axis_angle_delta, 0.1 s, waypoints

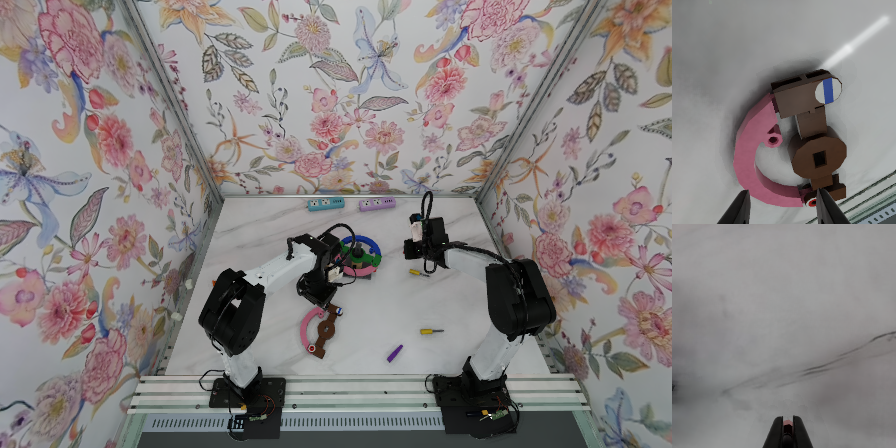R 442 -194 65, 60 24 -76, 21 -97 -13, 5. L 221 111 82, -19 -9 -98, -59 -79 18, 36. Camera -128 70 892, 63 -1 -77, -1 -100 0

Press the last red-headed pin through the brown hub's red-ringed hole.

right position: -2.9 -0.4 1.5; rotation: 0.76 0.52 -0.39 18.1; gripper: 0.0
left position: 0.7 -5.9 1.8; rotation: -0.95 -0.31 0.06 19.3; gripper: 3.6
